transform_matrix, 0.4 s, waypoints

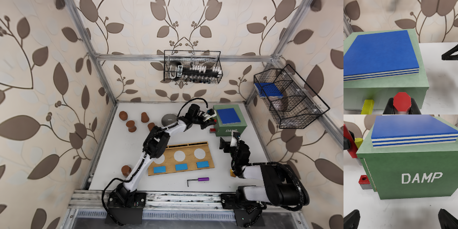R 333 -299 91, 94 -2 -33, -2 -100 -1, 93. L 436 -212 136, 7 -96 -28, -100 -6 -7, 15. Camera -124 55 898, 63 1 -77, 1 -100 -1
right matrix: 0.333 -0.020 0.943 0.333 -0.012 -1.000 -0.017 -0.299 0.943 -0.006 -0.334 0.091; gripper: 0.093
left matrix: -0.049 -0.996 0.072 0.436 -0.281 -0.056 -0.958 -0.212 0.959 -0.067 -0.277 0.136; gripper: 0.015

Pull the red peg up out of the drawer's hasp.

right matrix: 0.333 -0.020 0.943 0.333 -0.012 -1.000 -0.017 -0.299 0.943 -0.006 -0.333 0.091
left matrix: 0.000 -0.998 0.068 0.415 -0.625 -0.053 -0.779 -0.055 0.781 -0.043 -0.623 0.155; gripper: 0.011
